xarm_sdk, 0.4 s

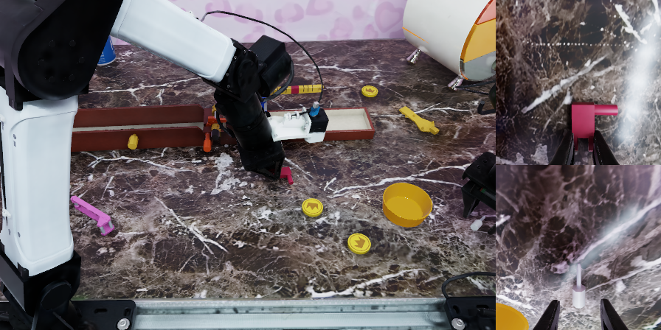R 156 -300 28, 4 4 -100, -76 -65 -6, 34. L 276 12 16, 6 -32 -95, -98 -18 0, 18. Camera -219 45 540, 70 1 -72, 0 -100 -2
right.set_servo_cartesian([156.5, -299.7, 27.6, -176.6, 0.3, -49.6])
right.set_gripper_position(316)
left.set_servo_cartesian([275.7, 12.0, 15.8, -179.8, -18.9, -79.7])
left.set_gripper_position(164)

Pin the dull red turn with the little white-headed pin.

right.set_servo_cartesian([155.6, -297.9, 15.4, -176.2, 0.7, -49.3])
right.set_gripper_position(317)
left.set_gripper_position(107)
